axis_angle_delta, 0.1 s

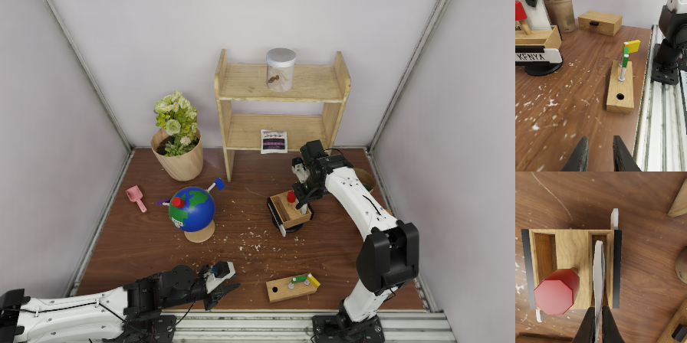R 360 -200 161, 27 9 -96, 35 -94 1, 5. L 101 26 120, 31 -85 -43, -94 -34 -1, 25. Camera -125 -42 883, 64 0 -77, 0 -100 0

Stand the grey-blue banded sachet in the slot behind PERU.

right position: 0.0 0.2 -0.1; rotation: 0.37 -0.93 -0.01 1.4; gripper: 0.0
left position: 0.0 0.0 0.0; rotation: -0.53 -0.70 0.48 0.1; gripper: 2.6
